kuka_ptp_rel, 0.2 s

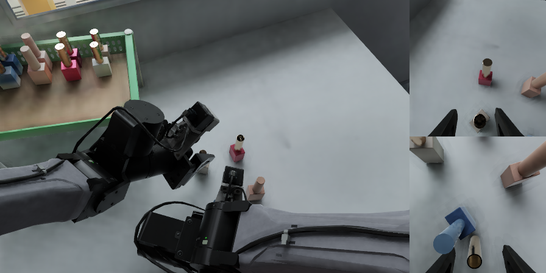R joints 71 103 63 -49 26 86, 162 -43 44, 40 -13 -91, -27 -96 2, 58. L joints -41 98 44 19 15 10, 305 -13 89, 42 -71 -56, -87 -50 -1, 46. Camera 24 13 627, 49 -5 -87, -6 -100 3

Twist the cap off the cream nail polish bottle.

R: PTP_REL {A1 0.60, A2 -2.39, A3 2.34, A4 -6.49, A5 -2.12, A6 -2.30}
R: GRIP(77.9)
L: PTP_REL {A1 -0.02, A2 1.97, A3 0.01, A4 0.28, A5 0.39, A6 0.11}
L: GRIP(45.6)
